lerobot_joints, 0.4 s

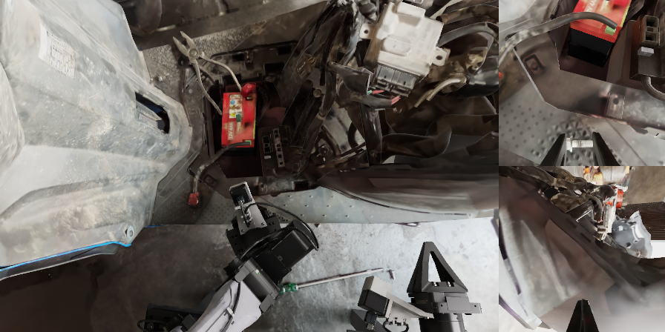R joints 13 6 18 -23 8 -84, 221 -174 215, 97 10 -20, 21 -7 98, 0. L joints -42 82 30 -17 -36 -61, 261 120 31, 60 26 -75, 43 -90 3, 26. Camera 229 69 785, 17 8 -98, 11 -99 -6
{"right_j1.pos": 13.4, "right_j2.pos": 6.3, "right_j3.pos": 18.5, "right_j4.pos": -23.2, "right_j5.pos": 7.5, "right_j6.pos": -83.6, "right_grip.pos": 0, "left_j1.pos": -41.6, "left_j2.pos": 82.3, "left_j3.pos": 30.4, "left_j4.pos": -17.5, "left_j5.pos": -35.8, "left_j6.pos": -61.2, "left_grip.pos": 28}

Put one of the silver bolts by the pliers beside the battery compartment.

{"right_j1.pos": 13.4, "right_j2.pos": 6.3, "right_j3.pos": 18.5, "right_j4.pos": -23.2, "right_j5.pos": 7.5, "right_j6.pos": -83.6, "right_grip.pos": 0, "left_j1.pos": -42.2, "left_j2.pos": 83.8, "left_j3.pos": 30.9, "left_j4.pos": -17.1, "left_j5.pos": -37.3, "left_j6.pos": -62.5, "left_grip.pos": 24}
